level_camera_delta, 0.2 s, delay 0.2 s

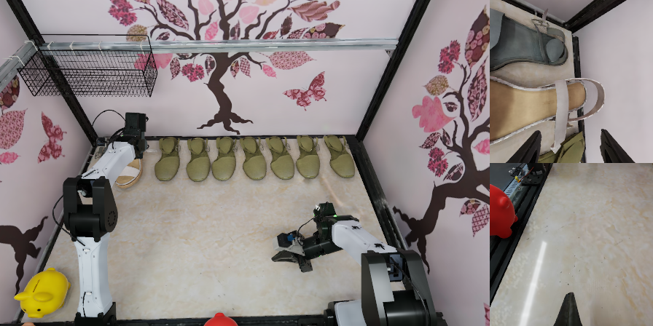R 97 802 305, -84 54 -9, -10 1 99, 0. L -423 757 721, -48 62 62, 6 -68 73, 59. Camera 884, 0 77 64, 100 -1 0

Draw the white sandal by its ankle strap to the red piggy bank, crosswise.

R500500500500500500500 L478525511498497502501
